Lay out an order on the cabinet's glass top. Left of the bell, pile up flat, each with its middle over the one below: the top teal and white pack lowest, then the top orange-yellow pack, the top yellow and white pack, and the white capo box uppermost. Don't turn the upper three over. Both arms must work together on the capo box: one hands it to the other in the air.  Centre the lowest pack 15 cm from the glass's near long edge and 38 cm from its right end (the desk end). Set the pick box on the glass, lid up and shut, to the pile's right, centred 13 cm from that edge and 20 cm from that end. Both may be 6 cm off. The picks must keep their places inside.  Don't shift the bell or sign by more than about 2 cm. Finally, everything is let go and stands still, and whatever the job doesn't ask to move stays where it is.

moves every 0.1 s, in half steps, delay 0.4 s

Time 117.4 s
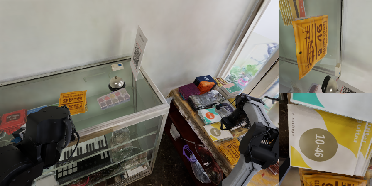C547 R626691354493600504594505533037 L434602321477542588491409541044

R478484491512516451500
R481488499516514453500
R483492504519512451500
R484496509522510453495
R484498509525510452495
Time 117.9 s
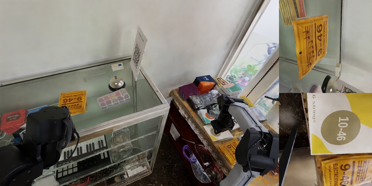C547 R613690346518598494595484526037 L434602321477542588491409541044

R485498511526508450500
R486500514528508451500
R488506515528506449500
R489514513529506447500
R491524512527504442500
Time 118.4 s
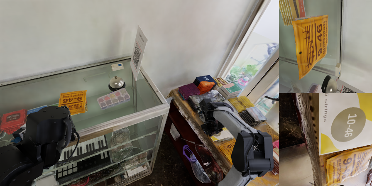C547 R606693344543590496588460526033 L434602321477542588491409541044

R494528510528504438500
R500526511531504437500
R505520508535502436500
R512514509537500437495
R512510509536496439495
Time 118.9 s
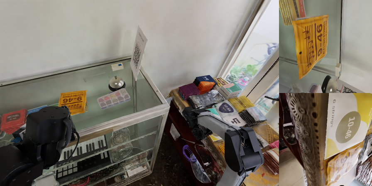C547 R600698345567574503572435525033 L434602321477542588491409541044

R512498509532496455500
R512494507529492458500
R512488507528490461500
R511494504521488461500
R507494503517488466500
